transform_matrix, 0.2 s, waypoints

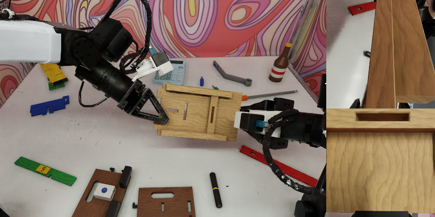R 226 -214 136, 66 62 -44, 63 -14 76, 40. L 201 -18 170, -27 -78 -56, -77 -18 61, 37. Camera -127 -34 495, 74 2 -68, 0 -100 -3
right matrix: -0.410 0.635 0.655 0.226 0.775 -0.137 0.617 -0.214 0.482 0.760 -0.435 0.136; gripper: 0.040
left matrix: 0.583 -0.768 -0.265 0.201 -0.595 -0.182 -0.783 -0.018 0.552 0.614 -0.563 0.170; gripper: 0.037

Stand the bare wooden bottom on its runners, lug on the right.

right matrix: -0.410 0.633 0.656 0.226 0.775 -0.138 0.617 -0.214 0.481 0.762 -0.434 0.136; gripper: 0.000
left matrix: 0.585 -0.767 -0.265 0.201 -0.595 -0.183 -0.783 -0.018 0.552 0.616 -0.563 0.170; gripper: 0.000
